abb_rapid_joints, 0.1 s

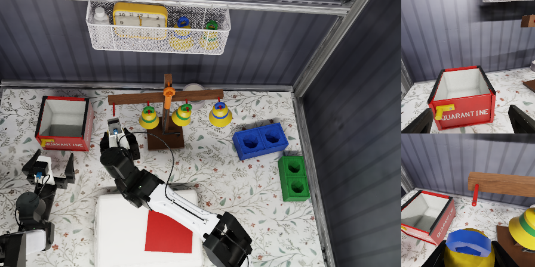R joints 51 122 101 -4 35 14, 455 105 228, 91 22 -34, 24 -97 0, 53. L joints 2 97 22 75 10 6, 415 289 159, 99 -13 0, -13 -99 -7, 92. Camera 2 -2 1205, 42 -13 -90, -6 -99 12
T_ROB_R: MoveAbsJ [50.5,121.9,101.5,-3.6,34.8,13.8], vmax, fine, tool0;
T_ROB_R: g_MoveTo 52.6;
T_ROB_L: MoveAbsJ [1.8,97.1,21.9,74.8,10.2,5.6], vmax, fine, tool0;
T_ROB_L: g_MoveTo 91.9;

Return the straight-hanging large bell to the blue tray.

T_ROB_R: MoveAbsJ [50.3,114.7,91.9,-0.3,34.9,13.8], vmax, fine, tool0;
T_ROB_R: g_MoveTo 11.2;
T_ROB_L: g_MoveTo 92.0;
